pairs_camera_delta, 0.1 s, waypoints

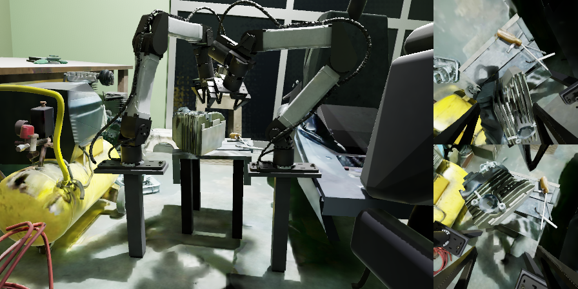R 18 -127 1102, -30 65 70, 92 2 39, 93. L -23 -168 1279, 16 94 30, 73 9 -67, 81. Camera 328, 0 -97 -25

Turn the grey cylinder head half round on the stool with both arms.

R: position x=+33 y=+3 z=+12 rotation rx=-1.9 ry=-16.8 rz=-11.2 grip=-18 | L: position x=-40 y=-9 z=-29 rotation rx=+1.1 ry=-10.2 rz=-1.5 grip=+1
